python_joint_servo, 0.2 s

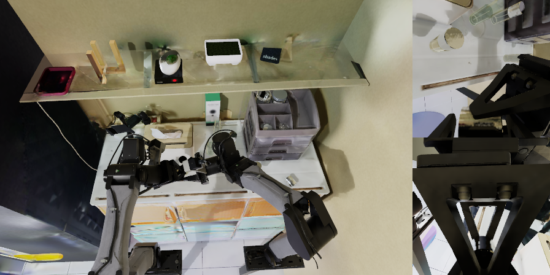R joints 31 86 55 0 -64 -43, 240 106 182, -14 97 -21, 95 19 25, 31. L joints -1 65 68 -68 38 -15, 238 116 188, 31 -61 -73, -2 -77 64, 57. Camera -86 33 903, 55 -3 -84, -5 -100 0
right.servo_j([0.542, 1.505, 0.968, 0.007, -1.115, -0.758])
right.gripper.move(0.031)
left.servo_j([-0.018, 1.139, 1.186, -1.186, 0.663, -0.255])
left.gripper.move(0.057)

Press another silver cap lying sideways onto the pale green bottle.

right.servo_j([0.538, 1.507, 0.974, -0.027, -1.108, -0.764])
right.gripper.move(0.000)
left.servo_j([0.042, 1.145, 1.237, -1.326, 0.701, -0.165])
left.gripper.move(0.058)
